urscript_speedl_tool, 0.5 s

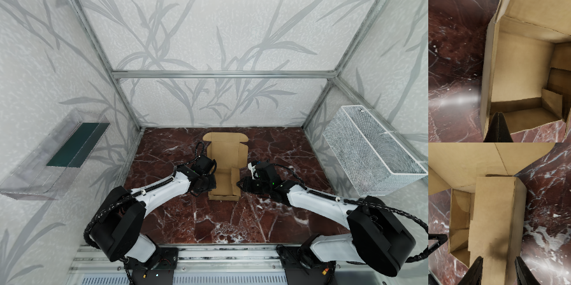R 133 722 332, -55 74 39, 81 58 5, 33. L -18 725 327, 32 91 26, 93 -35 8, 0. Camera 798, 0 77 64, 100 0 0

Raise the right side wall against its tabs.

speedl(in_tool([-0.019, -0.005, 0.028, -0.30, 0.04, -0.15]), a=5) # right
rq_move(138) # right
speedl(in_tool([0.093, -0.032, -0.070, -0.44, 0.36, 0.19]), a=5) # left
rq_move(224) # left
